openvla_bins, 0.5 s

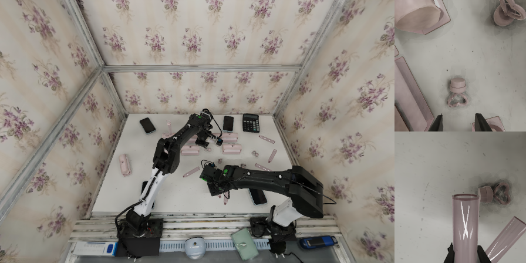R 97 287 818, -6 45 89, 95 -25 19, 20. L 60 84 985, 28 58 76, -41 79 -45, 32. Camera 875, 1 -63 -77

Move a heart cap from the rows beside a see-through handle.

119 130 135 129 126 125 37 127 128 129 128 127 128 89
